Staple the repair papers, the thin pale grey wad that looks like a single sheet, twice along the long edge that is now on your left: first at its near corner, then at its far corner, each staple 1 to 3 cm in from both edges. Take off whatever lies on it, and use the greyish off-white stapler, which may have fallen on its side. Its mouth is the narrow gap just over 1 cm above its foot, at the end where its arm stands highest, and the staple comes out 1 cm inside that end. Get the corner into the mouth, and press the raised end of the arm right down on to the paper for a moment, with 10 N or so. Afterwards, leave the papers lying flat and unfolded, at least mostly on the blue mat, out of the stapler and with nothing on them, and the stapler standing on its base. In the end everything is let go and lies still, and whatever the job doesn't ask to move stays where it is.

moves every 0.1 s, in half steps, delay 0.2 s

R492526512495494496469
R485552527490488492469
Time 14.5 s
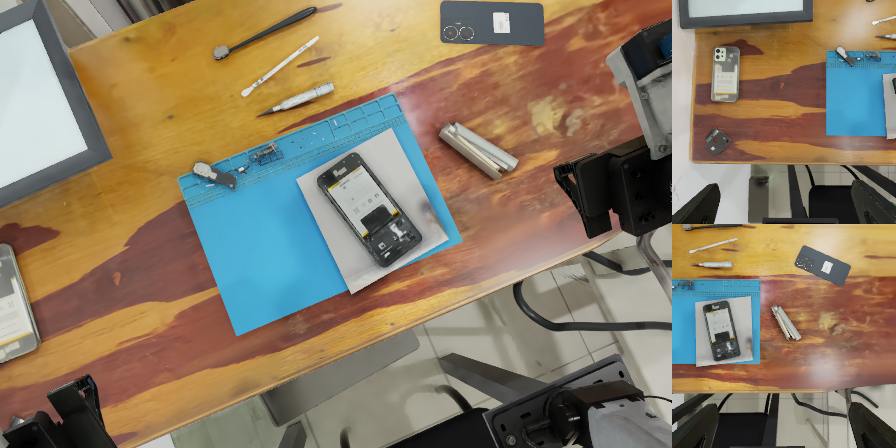C580 R561619289482588544592499539092 L435620232480588542591501541093

R482558530488488492486
R479566533486484491500
R478566535489484490500
R478566535489482490500
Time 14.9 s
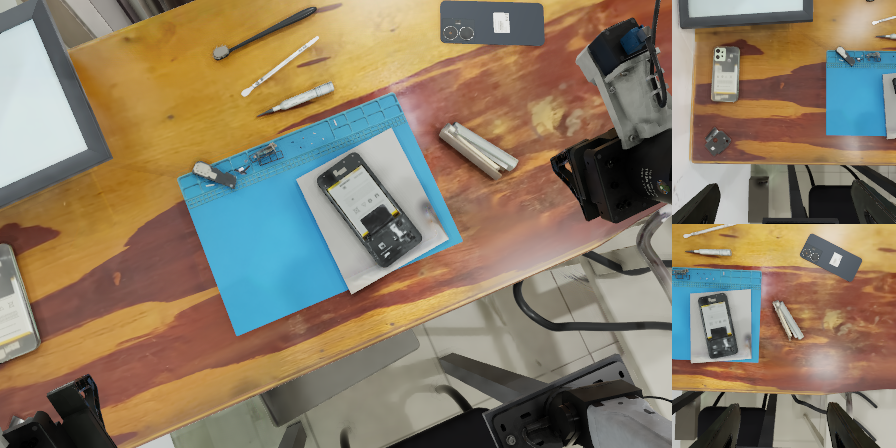C580 R559626291483591539590499543062 L435620232480588542591501541093

R476572534487482489500
R475572536487480487500
R476570534487482487500
R477572537487482487500
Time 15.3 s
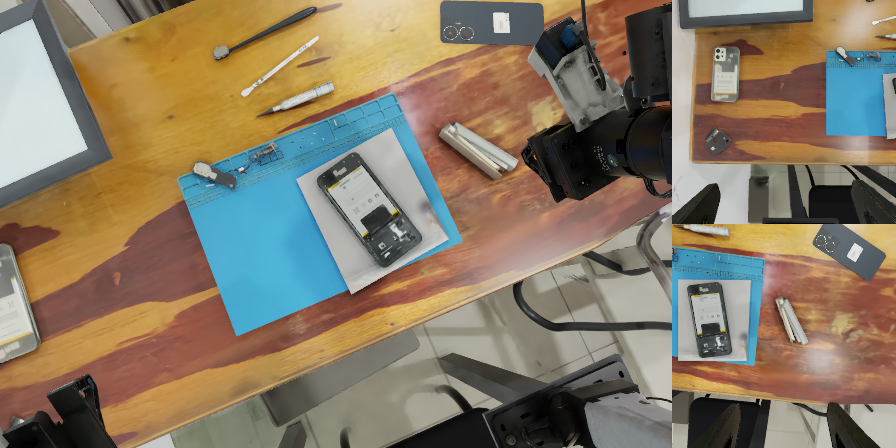C580 R555638298485594530586498551062 L435620232480588542591501541093

R477574537487482489500
R478572535487482489500
R477572537487480489500
R476570541489480488500
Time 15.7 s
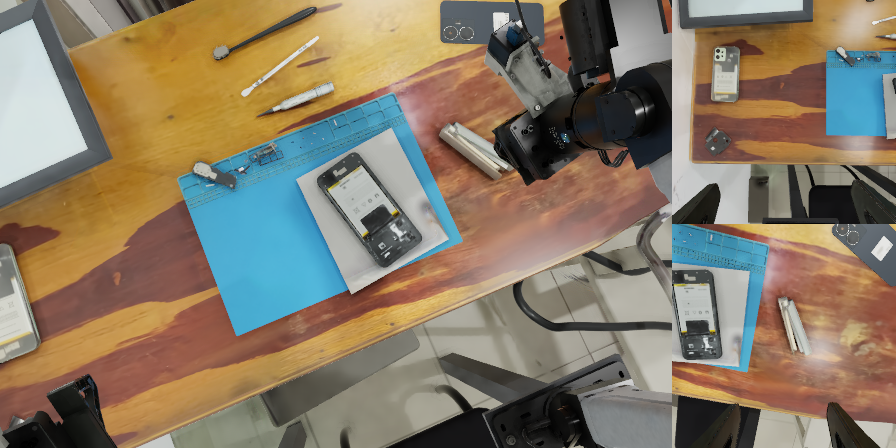C580 R552650303488597520581498559062 L435620232480588542591501541093

R475562544490480491500
R473556550492480491500
R472550554496480492500
R473546550498482493500
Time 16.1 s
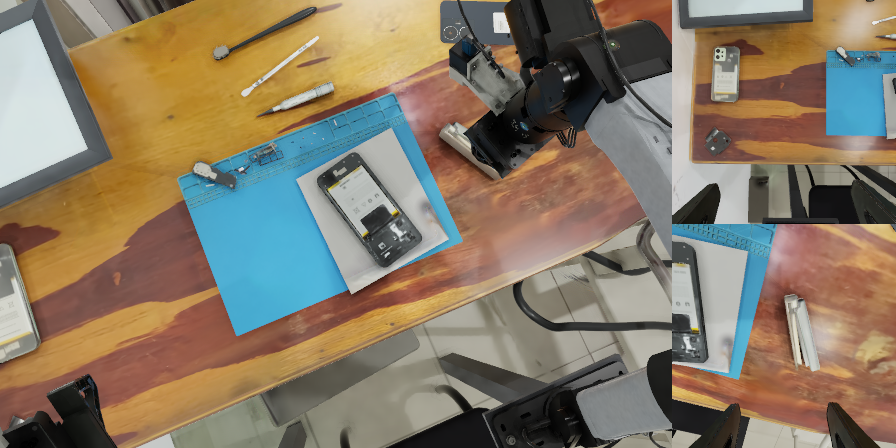C580 R549665307493600507575500566062 L435620232480588542591501541093

R479530539500486494500
R479522537501488496500
R481516538503490497500
R482518534501490496500
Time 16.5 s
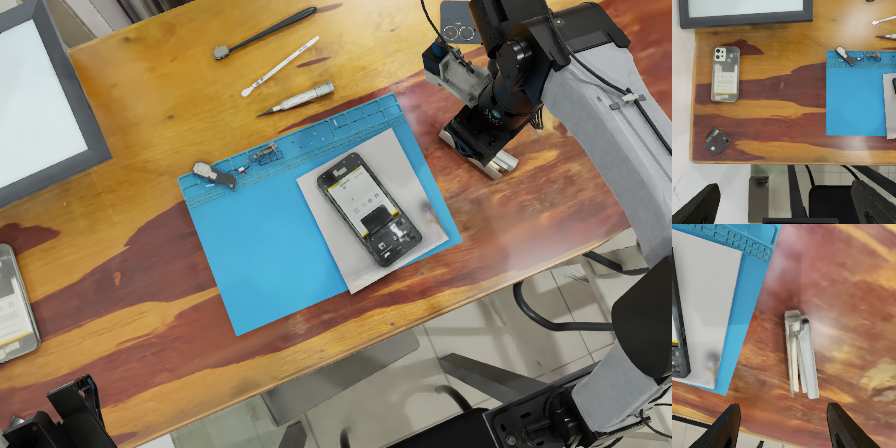C580 R546674312497600501569501572062 L435620232480588542591501541093

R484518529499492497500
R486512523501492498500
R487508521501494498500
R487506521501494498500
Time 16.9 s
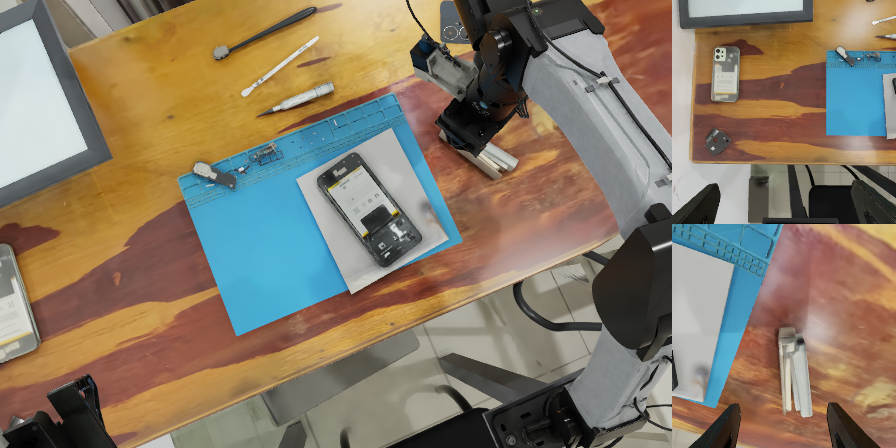C580 R545678316499600499567501575062 L435620232480588542591501541093

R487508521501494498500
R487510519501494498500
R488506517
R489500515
